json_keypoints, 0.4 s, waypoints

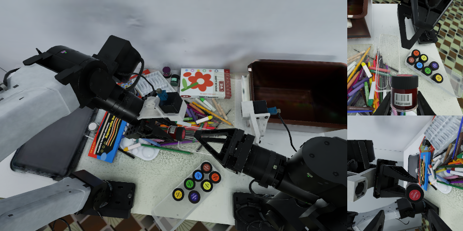R 136 -36 211, 40 88 -25, 1 -28 -96, 59. L 158 38 177, -22 -73 -64, -98 18 12, 32. Camera 50 2 557, 36 8 -93, 8 -100 -5
{"right": {"points": [87.8, -141.4, 241.4, 135.6, -24.7, 249.0, 136.2, -46.7, 173.1]}, "left": {"points": [183.8, 126.2, 254.3, 132.0, 43.0, 180.2, 183.2, 33.5, 173.7]}}

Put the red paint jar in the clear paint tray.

{"right": {"points": [98.7, -124.3, 245.7, 139.2, -4.5, 247.2, 137.4, -29.5, 171.4]}, "left": {"points": [179.5, 131.2, 254.1, 130.2, 41.5, 187.5, 174.4, 29.3, 187.0]}}
